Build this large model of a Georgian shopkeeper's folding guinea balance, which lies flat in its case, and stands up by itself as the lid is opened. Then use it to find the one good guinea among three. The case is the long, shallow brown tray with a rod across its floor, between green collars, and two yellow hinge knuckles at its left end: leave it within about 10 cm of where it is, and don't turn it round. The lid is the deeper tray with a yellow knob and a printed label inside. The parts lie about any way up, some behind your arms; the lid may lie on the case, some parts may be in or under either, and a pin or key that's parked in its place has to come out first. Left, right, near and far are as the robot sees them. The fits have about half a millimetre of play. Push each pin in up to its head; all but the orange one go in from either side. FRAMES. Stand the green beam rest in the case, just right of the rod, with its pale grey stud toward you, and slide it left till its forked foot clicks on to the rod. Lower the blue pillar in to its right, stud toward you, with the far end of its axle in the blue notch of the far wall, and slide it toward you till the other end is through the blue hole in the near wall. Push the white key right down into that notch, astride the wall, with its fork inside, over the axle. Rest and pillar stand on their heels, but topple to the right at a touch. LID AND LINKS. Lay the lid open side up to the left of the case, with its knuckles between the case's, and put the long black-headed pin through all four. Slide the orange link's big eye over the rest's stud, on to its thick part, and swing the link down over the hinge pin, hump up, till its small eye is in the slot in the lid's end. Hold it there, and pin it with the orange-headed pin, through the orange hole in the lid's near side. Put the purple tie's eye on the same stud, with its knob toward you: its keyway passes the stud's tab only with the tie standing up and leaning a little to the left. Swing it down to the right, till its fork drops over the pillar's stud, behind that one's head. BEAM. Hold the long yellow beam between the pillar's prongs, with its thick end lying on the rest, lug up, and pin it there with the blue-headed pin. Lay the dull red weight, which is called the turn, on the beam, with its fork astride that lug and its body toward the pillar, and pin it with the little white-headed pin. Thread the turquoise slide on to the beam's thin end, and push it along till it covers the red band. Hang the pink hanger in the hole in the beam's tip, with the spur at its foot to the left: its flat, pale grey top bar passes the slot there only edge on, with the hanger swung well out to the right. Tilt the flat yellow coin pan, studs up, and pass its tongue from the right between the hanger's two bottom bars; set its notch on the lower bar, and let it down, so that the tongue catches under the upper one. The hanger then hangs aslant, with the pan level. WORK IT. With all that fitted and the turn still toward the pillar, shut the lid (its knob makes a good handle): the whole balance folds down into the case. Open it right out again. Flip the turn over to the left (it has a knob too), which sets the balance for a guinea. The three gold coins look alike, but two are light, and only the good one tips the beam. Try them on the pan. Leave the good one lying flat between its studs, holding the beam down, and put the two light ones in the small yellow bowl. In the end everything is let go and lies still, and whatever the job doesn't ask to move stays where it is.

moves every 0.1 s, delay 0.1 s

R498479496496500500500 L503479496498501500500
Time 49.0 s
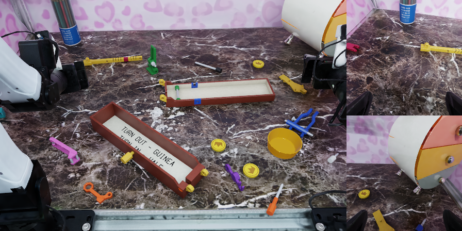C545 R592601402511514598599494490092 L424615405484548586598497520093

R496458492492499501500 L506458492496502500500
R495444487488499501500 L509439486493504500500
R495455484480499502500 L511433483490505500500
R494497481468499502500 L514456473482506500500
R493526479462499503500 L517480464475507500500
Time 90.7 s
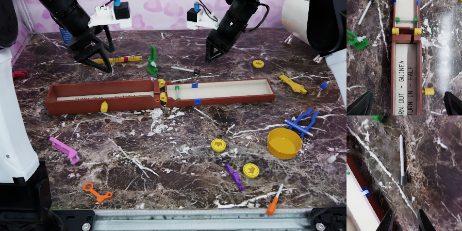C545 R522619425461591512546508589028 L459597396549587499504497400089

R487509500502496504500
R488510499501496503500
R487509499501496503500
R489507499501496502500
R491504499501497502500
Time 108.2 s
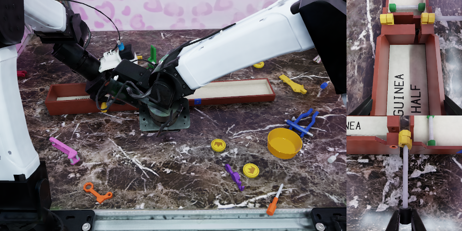C545 R492625369498585552600500504013 L464624396563578504504502400072

R498499498
R499499498
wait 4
R501499502
R502499504
R501499505
R501499506
R500499506
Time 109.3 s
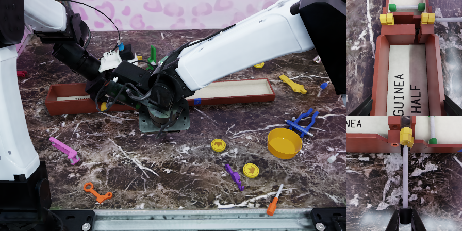C545 R492625369498585552600500504013 L464624396563578504504502400072

R500499506
R500499507
R500499508
R500499508
R499499508
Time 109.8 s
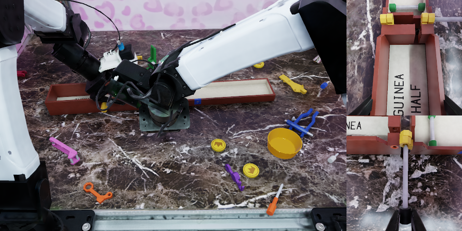C545 R492625369498585552600500505013 L464624396563578504504502400072

R499499508
R499499509
R499499510
R499499511
R499499511
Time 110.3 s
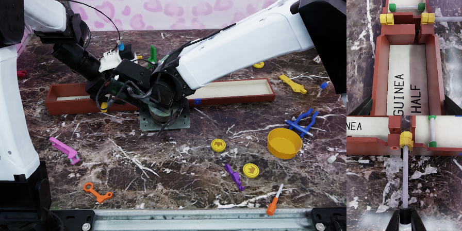C545 R492625370498585552600499505013 L464624396563578504504502400072

R499499512
R499500511
R499500510
R499500509
R499500508
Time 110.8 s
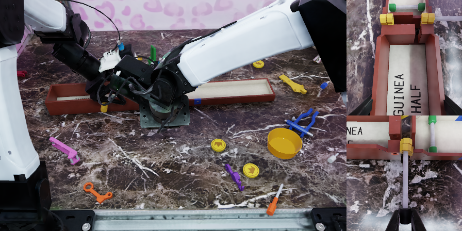C545 R492625372497585552600500505013 L464624396563578504504502400072

R499500507
R499500506
R499500506
R499500505
R499500504
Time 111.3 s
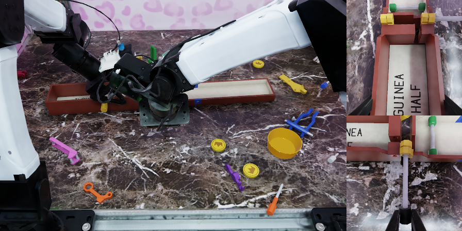C545 R492625372498586552600500505013 L464624396563578504504502400072

R499501504
R499501503
R499501502
hold
R500500497
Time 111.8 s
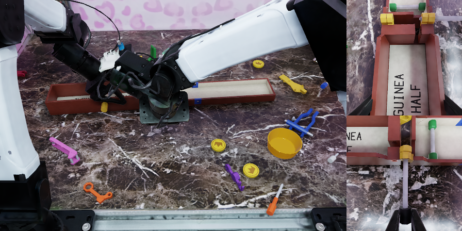C545 R492625374497585552600501504013 L464624396563578504504502400072

R500500497
R500500497
R501500498
R501500498
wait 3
R501500502500500500507
R501500506
R500500510
R499500512
R498500515
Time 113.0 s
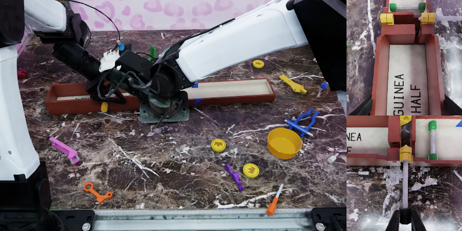C545 R492625375497585552600500505013 L464624396563578504504502400072

R498500516
R498500516
R499500515
R499500515
R499501514
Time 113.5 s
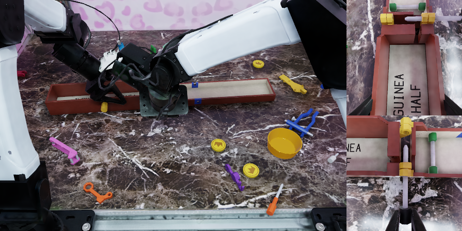C545 R491625380497586552600500505013 L464624396563578504504502400072

R499501512
R499500511
R499501510
R499501510
R499500509
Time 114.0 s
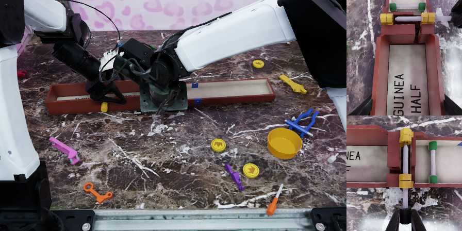C545 R491625383497585552600501505013 L464624396563578504504502400072

R499501508
R499501508
R499501506
R499501505
R499501504
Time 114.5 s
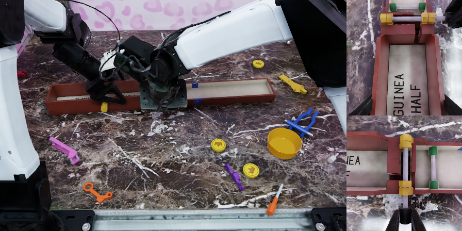C545 R491625385497585552600501505013 L464624396563578504504502400072

R499501504
R500501504
R499500503
R499501503
R499500502
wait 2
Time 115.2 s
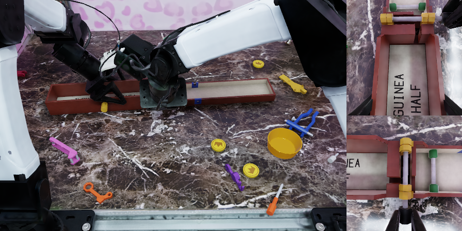C545 R491625386497585552600500505013 L464624396563578504504502400072

hold
R500501499
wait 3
R500501500
R500501501
R500501503
R500501504
R500501503
R500501503
R500501503
R500501503
R500501503
R500501502
R500501502
hold
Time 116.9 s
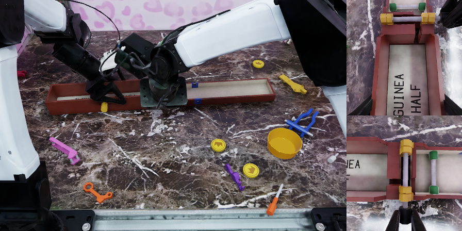C545 R491625387497586552600501505013 L464624396563578504504502400072

hold
R500501503
R499501505500501499500
R499501506
R499501505
R500501503
R500501503
R500501502
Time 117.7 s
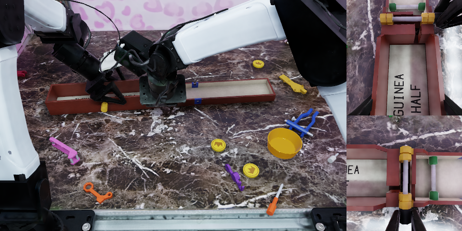C545 R491625389498586552600500504013 L464624396563578504504502400072

R500501502
R499501502
R500501502
R500501502
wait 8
R499500501499501501500
R499500500498501501500
hold
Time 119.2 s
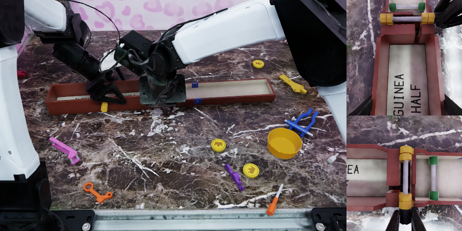C545 R491625389498586551600499505013 L464624396563578504504502400072

hold
R500500500500501501514
R500500500500501501513
R500499499500501501508
R499495498
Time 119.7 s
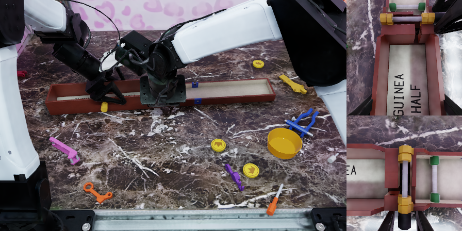C545 R491626389498587549600500504025 L464624396563578504504502400072

R499494498
R499494498
R499495498
R500495498
R500495499
R501495500
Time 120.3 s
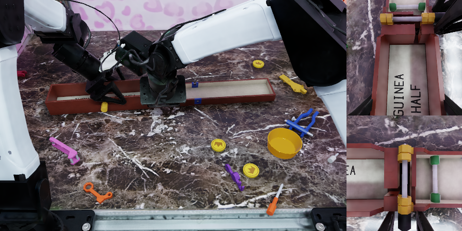C545 R491626389498587549600500503025 L464624396563578504504502400072

R501495500
R501495500
R501495500
R501495500
R501495500
R501496500
R501497500
hold
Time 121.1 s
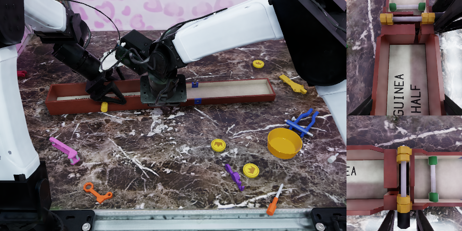C545 R491625389498586550600501503025 L464624396563578504504502400072

hold
R500504498
R500504498 L500500499500500500514
R500504499 L500500499500500500514
R500504499 L500499501501500500510
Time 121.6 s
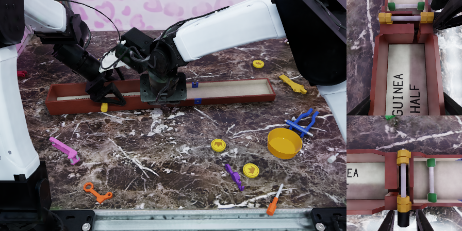C545 R491624390498586551600501503025 L463625395562578502504500400084

R500504499 L501496506
R500504499 L501496506
R500503499 L501496506
R500503499 L501496506
R500503499 L501496506
R500503499 L501496506
R500503499 L500496505
R500503499 L500496505
R500503499 L500496504
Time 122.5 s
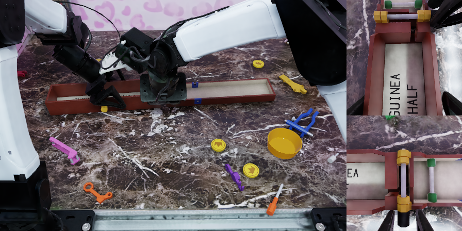C545 R491624390498586551600501503025 L464625395562578503503501400085

R500503499 L500497503
R500503499 L500497503
R500503499 L500497502
R500502500 L500498501
R501502500
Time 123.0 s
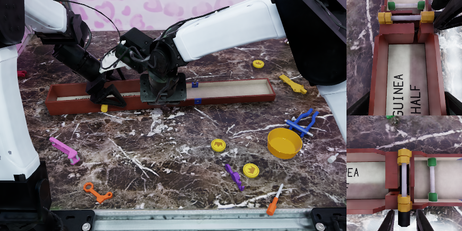C545 R491624389498586550600501503025 L464624396562578504504502400085

R501502500
R500502500
R500502500
hold
hold
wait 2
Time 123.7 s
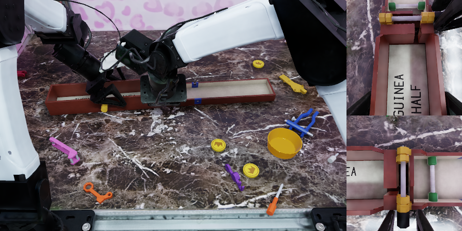C545 R492625389498587550600500503025 L464624396562578504504503400085

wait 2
R499494497 L498496499
R498489493 L496491500
R498484490 L496487499
R497479489 L496485499
R502467489 L495484499
R508456491501501503500 L494483498
R522453493500502504500 L494483497
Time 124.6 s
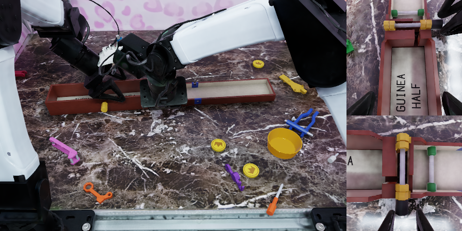C545 R493624385501588547600496504025 L463619397562578505504503400085

R534458494499502504500 L494483497
R544468493498502503500 L495484497
R536481496498502501500 L496489497
R534485496497500501500 L497489498498499500500
R534485494497499501500 L498488499
